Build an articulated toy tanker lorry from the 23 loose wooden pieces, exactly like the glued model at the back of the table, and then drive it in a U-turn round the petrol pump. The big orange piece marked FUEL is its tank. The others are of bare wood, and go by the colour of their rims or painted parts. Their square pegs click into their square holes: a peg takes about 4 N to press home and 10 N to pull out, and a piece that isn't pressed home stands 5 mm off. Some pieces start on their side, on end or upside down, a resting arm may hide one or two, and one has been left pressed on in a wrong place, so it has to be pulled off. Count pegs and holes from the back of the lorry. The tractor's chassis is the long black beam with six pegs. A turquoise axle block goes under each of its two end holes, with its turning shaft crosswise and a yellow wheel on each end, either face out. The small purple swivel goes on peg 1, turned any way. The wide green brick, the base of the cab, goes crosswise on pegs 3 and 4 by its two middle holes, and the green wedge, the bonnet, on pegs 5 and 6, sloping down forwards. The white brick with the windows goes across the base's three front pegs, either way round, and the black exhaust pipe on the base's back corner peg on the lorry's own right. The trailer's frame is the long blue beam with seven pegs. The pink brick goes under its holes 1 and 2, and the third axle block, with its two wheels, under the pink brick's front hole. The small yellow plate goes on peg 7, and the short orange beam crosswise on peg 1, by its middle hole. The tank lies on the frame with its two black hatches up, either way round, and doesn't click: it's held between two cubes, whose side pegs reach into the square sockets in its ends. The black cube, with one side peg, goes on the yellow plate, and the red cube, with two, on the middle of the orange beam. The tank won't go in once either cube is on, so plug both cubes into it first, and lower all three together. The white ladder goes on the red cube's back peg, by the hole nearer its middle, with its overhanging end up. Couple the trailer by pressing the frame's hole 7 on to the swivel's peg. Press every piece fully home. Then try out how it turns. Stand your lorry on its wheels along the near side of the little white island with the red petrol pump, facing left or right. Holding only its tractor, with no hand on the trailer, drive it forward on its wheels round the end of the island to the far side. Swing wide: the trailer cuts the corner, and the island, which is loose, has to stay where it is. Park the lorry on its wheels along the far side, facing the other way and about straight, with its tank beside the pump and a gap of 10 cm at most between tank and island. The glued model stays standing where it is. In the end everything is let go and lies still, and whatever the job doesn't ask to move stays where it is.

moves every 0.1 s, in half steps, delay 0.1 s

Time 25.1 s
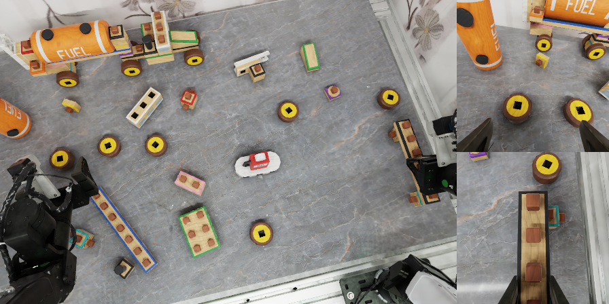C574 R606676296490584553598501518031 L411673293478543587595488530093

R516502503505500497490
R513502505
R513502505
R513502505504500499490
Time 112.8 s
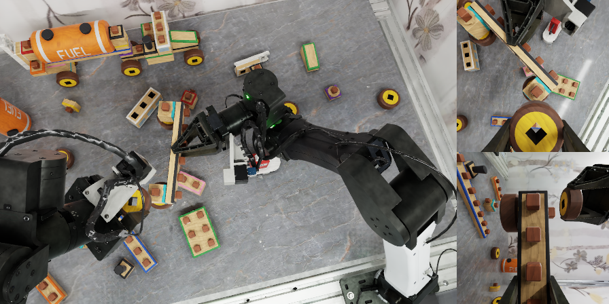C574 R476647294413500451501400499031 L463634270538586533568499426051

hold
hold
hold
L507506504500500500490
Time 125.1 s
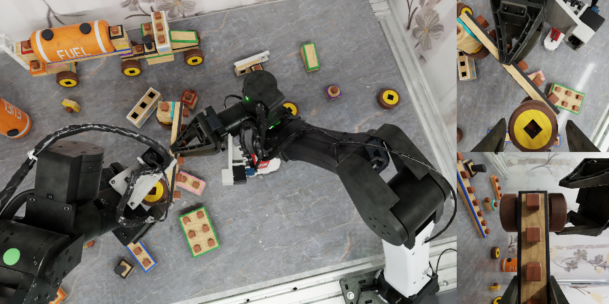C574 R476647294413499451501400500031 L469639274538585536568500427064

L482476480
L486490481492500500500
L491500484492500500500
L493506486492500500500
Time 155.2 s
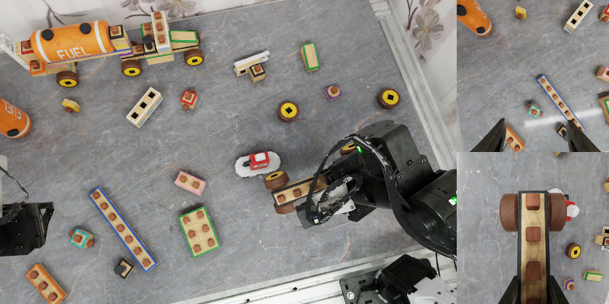C574 R546656282462590522461463584031 L418638268499588547600497508065

R532542466453502508490 L444562513505466507500
R531550462448504513490 L446562515509466508500
R534562458443508516490 L448566511507468508500
R534568456443510518490 L455562511505472507500
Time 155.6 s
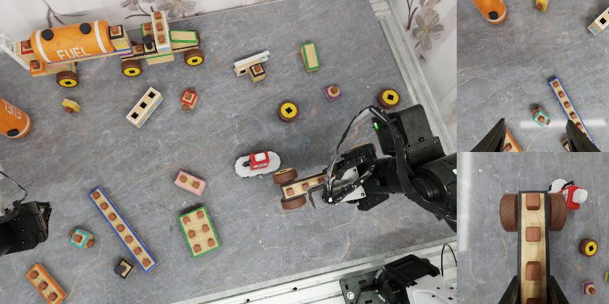C574 R552660285459590514470473591031 L412649267492588546598497522065

R521570449444506521490 L464534515507480508500
R511564449450504522490 L472518515507486508500
R498546451461500520490 L479512512503490507500
R492538451468498518490 L482514506501492506500
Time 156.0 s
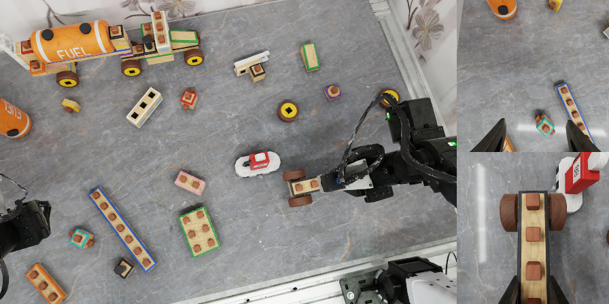C574 R558670285453588503480487597031 L409653268488587548596497528065

R490532451472498515490 L485518503499492506500
R490534451470498514490 L485518501497494505500
R491532449471498512490 L490516500497494503500
R492524449471498510490 L494512501
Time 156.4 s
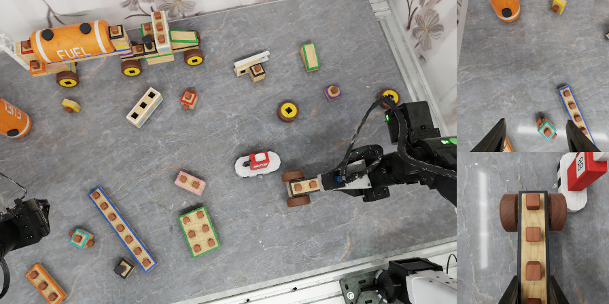C574 R558674285450587501482488598031 L408653269486586549595499530065

R491522449474496509490 L496508501
R491524447474496509490 L500504500
R491528445472496508490
R491530445472496508490
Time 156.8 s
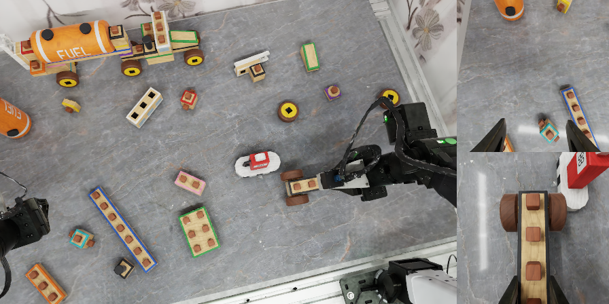C574 R558676286449586501483488598031 L407655269484586548595500532065

R493522447474496509490
R493516447474496507490
R497516446474496505490
R497516446474496505490
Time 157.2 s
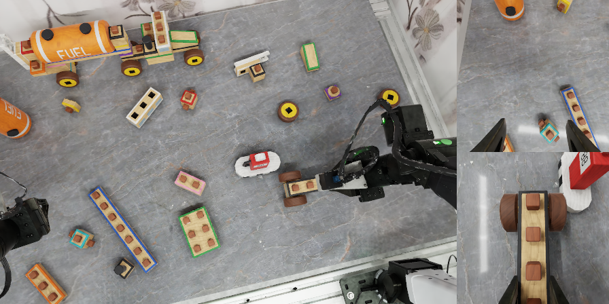C574 R557678286447585501483488598031 L407655269484586548595500532065

R497516446474496505490
R499514447473496502490
R499514447475496501490
R502512451476496499490
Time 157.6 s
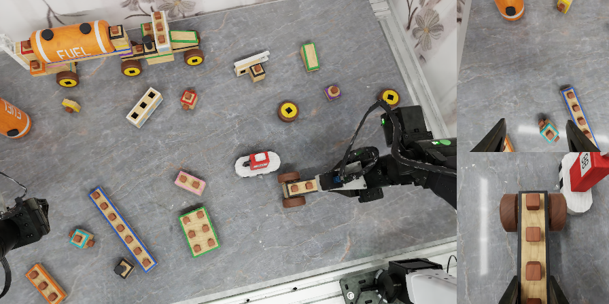C574 R556678285445584499483489598031 L407655269484586548595500532065

R505508456480498498490
R507506467482500496490
R507506469482500496490
R506506471483502494490
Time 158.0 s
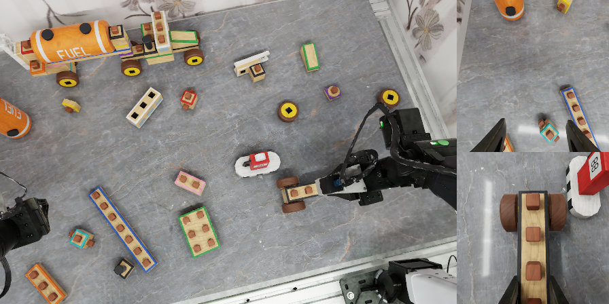C574 R556679283444583496480492598031 L407655269484586548595500532065

R505506475485502495490
R505504485491502496490
R504502499
R503500503
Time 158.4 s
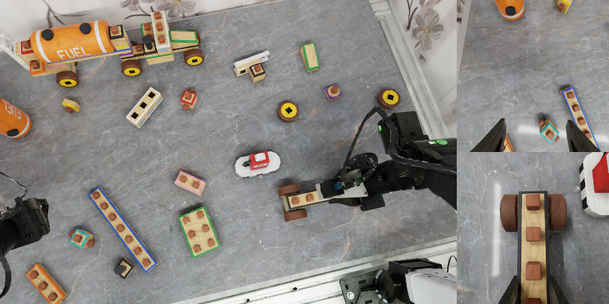C574 R556680279445583490480499598031 L407655269484587548595500532065

R503500503
R503500503
hold
R502500502500502498517
R502500502500502498517
R502500502500502498515
R496496509505500503500
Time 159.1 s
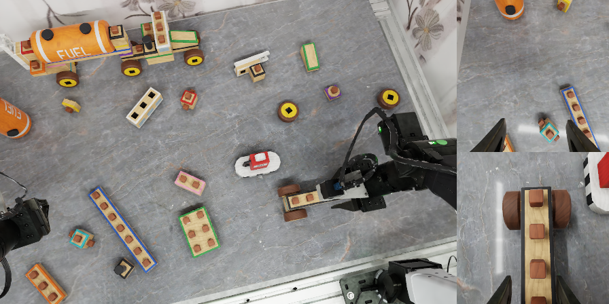C574 R557680278447584488481502598046 L407655269484587547595500532065

R493496513509500504500
R493494513509498506500
R495488513509498506500
R499478514507498506500
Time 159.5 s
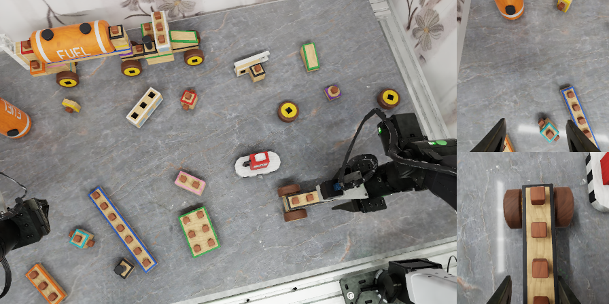C574 R558680278448584488482503598047 L407655269484587547595500532065

R501466513507498506500
R505452513507498506500
R506448511507498504500
R505450507505496505500
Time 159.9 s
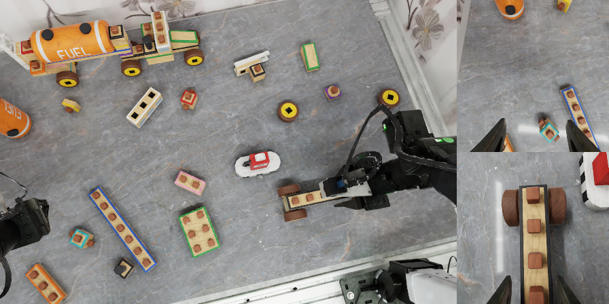C574 R559677279447584490483501599047 L407655269484587547595500532065

R502464502503496505500
R498476500501496504500
R496482499503496505500
R495484503503496503500
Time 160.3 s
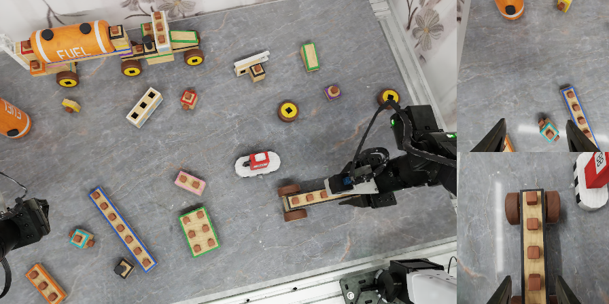C574 R560674279447584490483502599047 L407655269484587547595500532065

R495484505505496503500
R494484507505496503500
R496486507505498503500
R495490503
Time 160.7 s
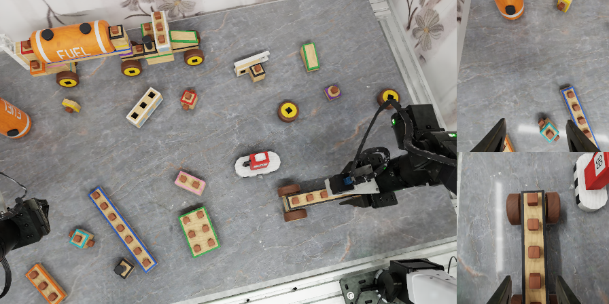C574 R560673280447584490482501598047 L407655269484587547595500532065

R496496501
hold
hold
hold
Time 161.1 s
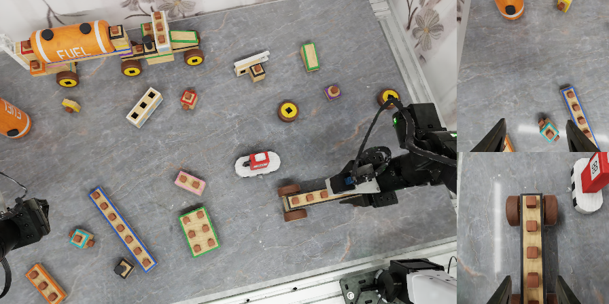C574 R559672280446584491482499598047 L407655269484587547595500532065

hold
R505488507500498498500
R511476515
R515478544502496490500
R517494563501496486500
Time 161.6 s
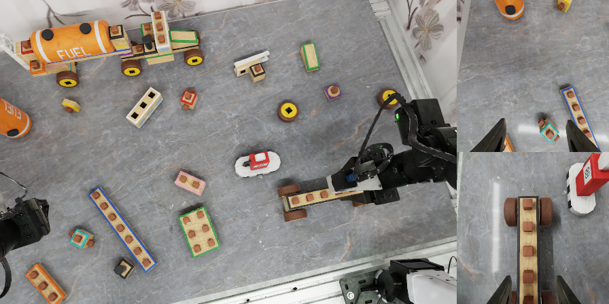C574 R559669282446584492481497598047 L407655269484587547595500532065

R516510548497496485500
R520522551498494479500
R520524560501494476500
R522526580504492470500
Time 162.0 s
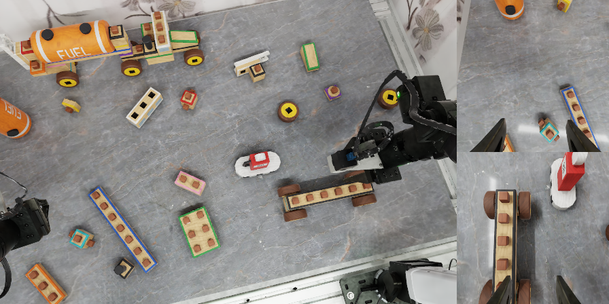C574 R561668292450586493480497598047 L407655269484587547595500532065

R518528586505490468500
R520530586506490464500
R520530588508490463500
R520526560504492470500
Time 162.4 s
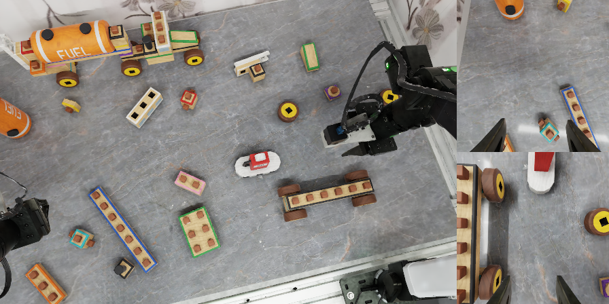C574 R562670306460592494475496597047 L407655269484587547595500532065

R520526560504492470500
R523524566503492468500
R521524582506490464500
R518524559502492470500
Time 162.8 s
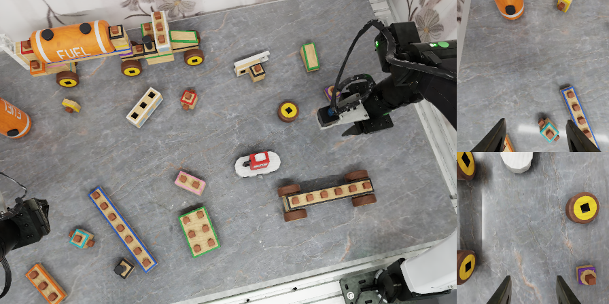C574 R564671319471596497471494596047 L407655269484587547595500532065

R519524553500492469500
R522522558500492469500
R522522570501492467500
R522528570500492469500
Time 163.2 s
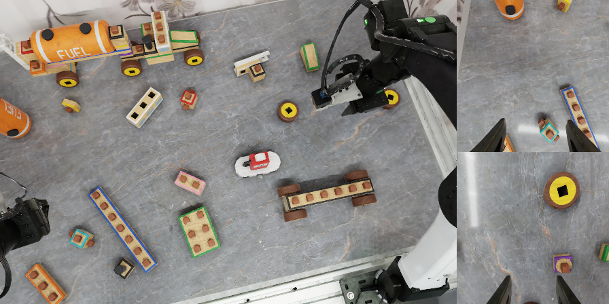C574 R565671330481598500468493594047 L407655269484587547595500532065

R522530558498494471500
R521530547498494473500
R517526526496496479500
R515532517496496481500
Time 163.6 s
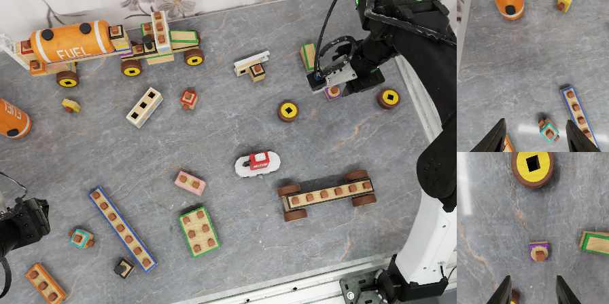C574 R567673342490599503465494594047 L407655269484587547595500532065

R512536513496496483500
R511540517496496483500
R509542516497496485500
R508536512497496487500
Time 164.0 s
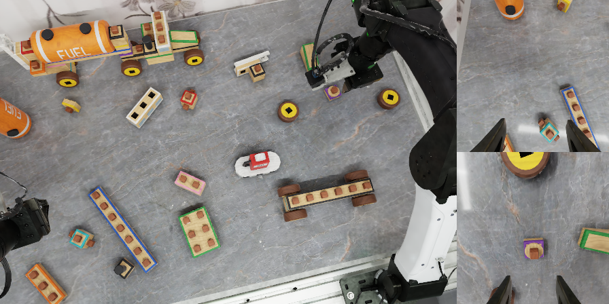C574 R568675344494600502464495593047 L407655269484587547595500532065

R507534506497496487500
R505534507498496489500
R505538503498496489500
R503542505498498489500
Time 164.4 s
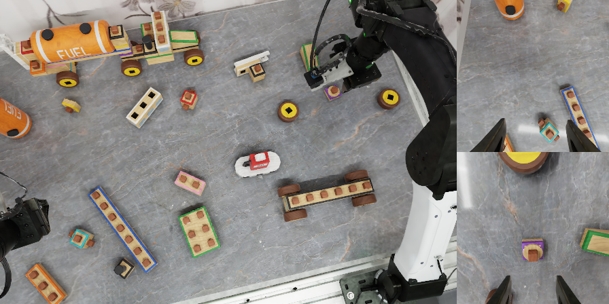C574 R568677345495600502464496593047 L407655269484587547595500532065

R503542503498498489500
R504540501498498489500
R504538499496498491500
R506534499496498491500
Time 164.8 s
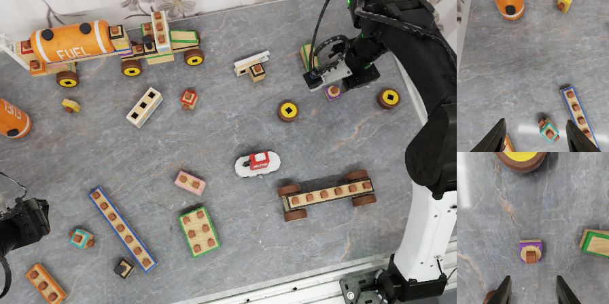C574 R568678346495600503463496593047 L407655269484587547595500532065

R506532499498498491500
R506532501498498491500
R504528499498498491500
R502518500497498493500
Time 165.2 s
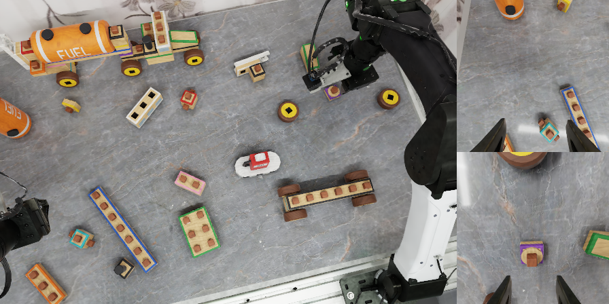C574 R568680346497600502463497593047 L407655269484587547595500532065

R502508500
hold
R502496500
R500494500
